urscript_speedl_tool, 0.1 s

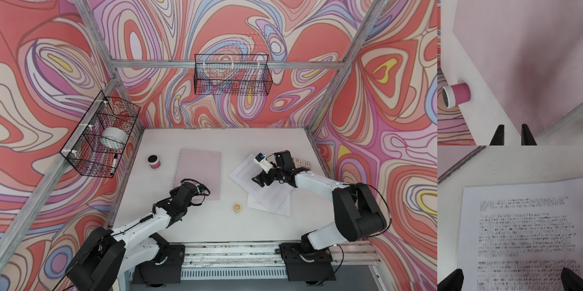R 215 795 459, -48 76 44, 71 4 70, 88. L -173 805 369, -17 68 72, 37 72 -59, 16. Camera 873, 1 78 63, 100 -1 0

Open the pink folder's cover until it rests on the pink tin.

speedl(in_tool([-0.006, 0.007, -0.001, -0.01, -0.01, 0.03]), a=5) # right
rq_move(22) # right
speedl(in_tool([-0.014, 0.047, -0.004, 0.17, 0.02, 0.33]), a=5) # left
rq_move(211) # left
